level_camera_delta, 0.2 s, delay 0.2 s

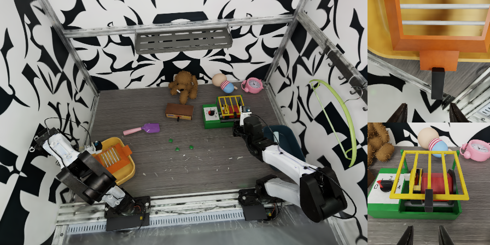R 256 786 532, -9 47 88, 99 0 10, 26. L -465 801 316, -3 100 3, 58 4 -81, 44. Camera 940, -2 83 56, 100 2 0

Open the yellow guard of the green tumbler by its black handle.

R500500500500500500499 L507501491497500496499
